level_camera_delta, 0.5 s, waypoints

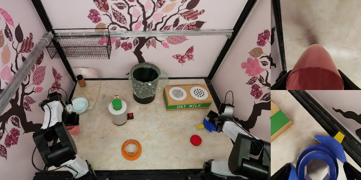R 513 825 441, 38 78 49, 77 2 -63, 91. L -388 780 393, -3 100 6, 99 3 14, 76. Camera 905, -1 76 65, 100 1 0

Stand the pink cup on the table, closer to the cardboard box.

R498504499499499500501 L566470488498520500497
